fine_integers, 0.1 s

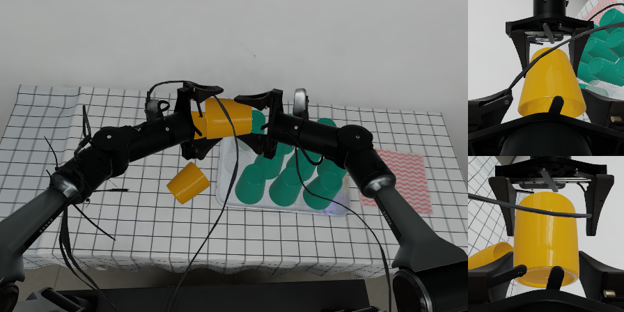R 375 -32 293, 39 88 -28, 49 6 87, 72. L 371 22 299, 60 -75 -29, -48 -5 -87, 99. Camera 5 10 838, 45 -5 -89, 4 -100 8
37516,-3199,29261,-10460,-22728,-18792,7174,37086,2223,29932,-12538,20554,-17823,9900

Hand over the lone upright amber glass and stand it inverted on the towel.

38313,-7074,29408,-10811,-23278,-18797,3088,36457,4910,29199,-11904,21035,-17282,9954
